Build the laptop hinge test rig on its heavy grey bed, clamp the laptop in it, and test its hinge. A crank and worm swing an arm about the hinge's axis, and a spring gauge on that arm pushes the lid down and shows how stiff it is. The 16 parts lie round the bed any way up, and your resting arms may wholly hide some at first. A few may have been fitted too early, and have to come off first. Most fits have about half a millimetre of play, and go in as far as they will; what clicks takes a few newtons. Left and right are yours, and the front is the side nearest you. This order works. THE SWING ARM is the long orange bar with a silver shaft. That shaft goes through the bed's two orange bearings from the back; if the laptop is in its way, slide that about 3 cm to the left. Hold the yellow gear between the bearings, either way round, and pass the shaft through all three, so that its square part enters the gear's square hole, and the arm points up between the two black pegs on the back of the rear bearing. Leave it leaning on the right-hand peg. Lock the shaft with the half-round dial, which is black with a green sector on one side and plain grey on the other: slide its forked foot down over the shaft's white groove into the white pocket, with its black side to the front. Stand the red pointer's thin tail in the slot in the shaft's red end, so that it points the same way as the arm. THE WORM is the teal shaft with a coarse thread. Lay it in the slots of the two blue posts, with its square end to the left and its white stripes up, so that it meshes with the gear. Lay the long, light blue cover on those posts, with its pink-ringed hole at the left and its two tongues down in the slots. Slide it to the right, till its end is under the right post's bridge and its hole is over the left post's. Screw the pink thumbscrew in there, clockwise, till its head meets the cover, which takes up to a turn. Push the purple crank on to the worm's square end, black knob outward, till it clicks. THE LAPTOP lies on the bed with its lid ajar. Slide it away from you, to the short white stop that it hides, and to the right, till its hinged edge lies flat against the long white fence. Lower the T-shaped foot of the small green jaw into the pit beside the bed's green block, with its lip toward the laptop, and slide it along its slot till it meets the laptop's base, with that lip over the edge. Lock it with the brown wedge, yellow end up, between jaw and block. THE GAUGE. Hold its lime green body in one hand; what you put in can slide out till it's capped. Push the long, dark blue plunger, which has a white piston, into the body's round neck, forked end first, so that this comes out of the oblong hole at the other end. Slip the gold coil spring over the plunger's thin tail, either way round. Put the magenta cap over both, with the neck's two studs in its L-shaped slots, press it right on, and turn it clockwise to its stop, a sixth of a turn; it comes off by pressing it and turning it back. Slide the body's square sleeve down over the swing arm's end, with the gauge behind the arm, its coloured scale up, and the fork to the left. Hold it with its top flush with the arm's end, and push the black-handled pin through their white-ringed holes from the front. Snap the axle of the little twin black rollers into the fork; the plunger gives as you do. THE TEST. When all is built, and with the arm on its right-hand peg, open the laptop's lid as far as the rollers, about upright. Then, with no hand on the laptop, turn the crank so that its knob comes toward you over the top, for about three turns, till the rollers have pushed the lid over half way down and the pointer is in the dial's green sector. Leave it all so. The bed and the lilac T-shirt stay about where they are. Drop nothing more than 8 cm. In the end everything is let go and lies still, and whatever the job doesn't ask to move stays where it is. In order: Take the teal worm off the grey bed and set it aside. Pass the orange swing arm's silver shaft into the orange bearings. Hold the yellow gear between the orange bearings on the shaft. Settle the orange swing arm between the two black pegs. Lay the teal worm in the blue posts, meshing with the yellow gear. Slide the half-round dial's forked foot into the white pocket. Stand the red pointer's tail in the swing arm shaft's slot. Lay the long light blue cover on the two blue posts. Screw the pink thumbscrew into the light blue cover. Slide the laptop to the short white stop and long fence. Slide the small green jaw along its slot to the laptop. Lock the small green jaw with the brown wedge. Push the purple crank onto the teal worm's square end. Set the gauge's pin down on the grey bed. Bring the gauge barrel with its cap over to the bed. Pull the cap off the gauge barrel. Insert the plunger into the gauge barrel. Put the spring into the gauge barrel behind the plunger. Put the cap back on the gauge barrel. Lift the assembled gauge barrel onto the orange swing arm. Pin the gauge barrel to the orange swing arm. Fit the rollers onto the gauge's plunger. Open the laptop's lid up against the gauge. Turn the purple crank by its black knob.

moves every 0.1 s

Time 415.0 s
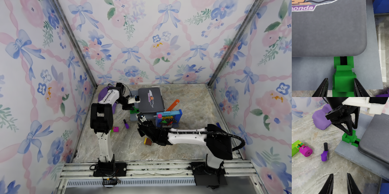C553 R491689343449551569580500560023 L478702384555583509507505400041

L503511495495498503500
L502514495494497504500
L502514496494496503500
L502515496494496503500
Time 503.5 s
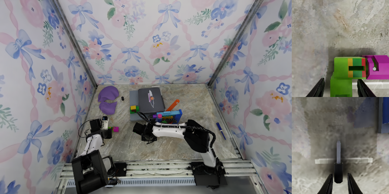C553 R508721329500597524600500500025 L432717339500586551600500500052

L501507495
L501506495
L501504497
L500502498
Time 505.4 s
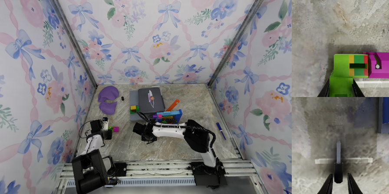C553 R508721329500597524600500500025 L433719337500587549600499501030

R500480497 L519474496502500494490
R499469496 L532463498507499491490
R504451496500494506535 L553463498512501484490
R511438494500489511535 L568469494513503477490
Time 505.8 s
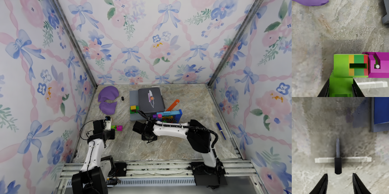C553 R509714328498597523600501502051 L444710337510582556599491496030

R522429493502480517518 L576478489509505472490
R528430494504474521500 L579484486505507469490
R533437498508472522500 L579480489502509468490
R529441500512471523500 L579476494501510467490
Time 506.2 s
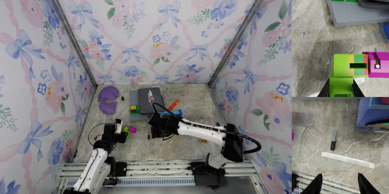C553 R522692326474594524595521522060 L470707331540573555592464481030

R520450500514474521500 L579469499500511466490
R514456500515477518500 L581465501500511465490
R505468501513482513500 L579466501497510466490
R501477502510486510500 L577467500495510468490
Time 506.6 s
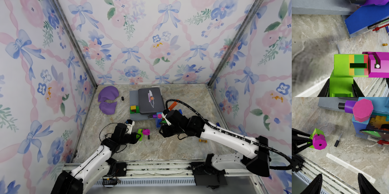C553 R530679325455585527585532542060 L494705327567563540574438474030

R496486503507491507500 L566467502495507472490
R493492504505494505500 L558465505497506475490
R491493504504496504500 L545464508500503479490
R491493505503497504500 L536464510502502482490
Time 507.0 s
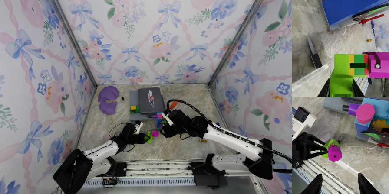C553 R531678325452583527582532547060 L508705324578556527562424478030

R492493505503498504500 L526464513505501486490
R492493505502499504500 L518467513507500488490
R493494504502499504500 L513471512508500491490
R495495503502500503500 L511474510508500492490
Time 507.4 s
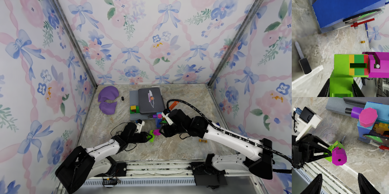C553 R529677326449582527581534548060 L511703325581552527558421479030

R496497502 L510476510507500493490
R498498501 L510476509507500493490
L509478509507500494490
L506483506506500496490
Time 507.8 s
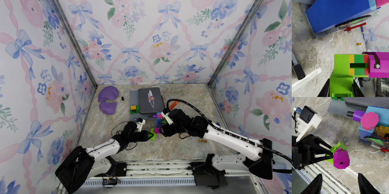C553 R529676326448581528580535549060 L513699327583547529554420476030

L503490504504500498490
L501495502
hold
hold
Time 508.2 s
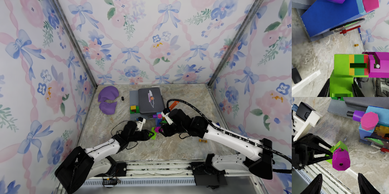C553 R529676326448581528580535549060 L514697327584545529553419474030

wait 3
L499502500
L499502500
R499504502500500499500 L499502500
R497508504500499500500 L499502500
R493513505 L499502500
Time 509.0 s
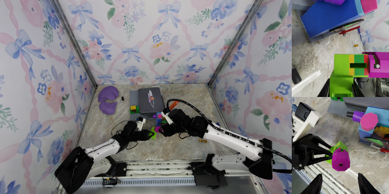C553 R528676327448580529580535549060 L514697327584545530553419473030

R491517506500497499500 L499502500
R490519506499497499500
R492514505500497500500
R493511504500497500500
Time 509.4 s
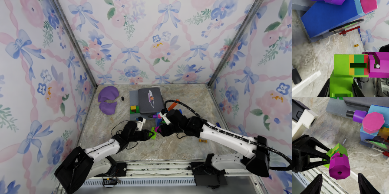C553 R527680328449581529580534549060 L514697328584545530553420473030

R493510503500496501500
R493512503500496500500
R493513502499496500500
R493512501499496500500
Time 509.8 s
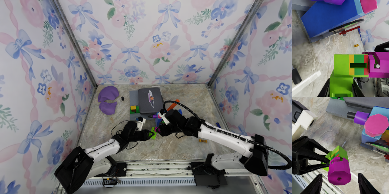C553 R525682329448581529580533550060 L514697328584545530553420473030

R494511501499497500500
R496509500499497500500
R497508500
R497507499
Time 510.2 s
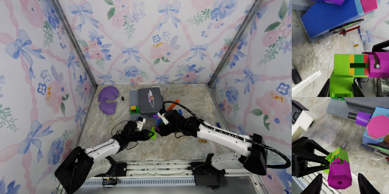C553 R524683330448580529579534551060 L514697327584545530553420473030

R498507499
R498507498499497499500
R498507498499497499500
R498506498
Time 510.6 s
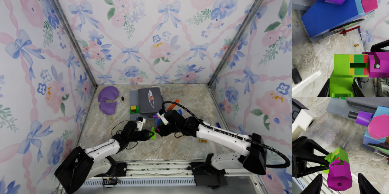C553 R524684330448581528579533552060 L514697327584546530553420473030

R499504499
hold
hold
R500500500500500500464
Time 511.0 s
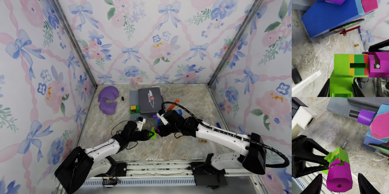C553 R524685330448581527578533553051 L514697327584546530553420473030

R500500500500501500464
R500500500499501500481
R501500500499501500488
R500500500499501500488
R501500500499501500488
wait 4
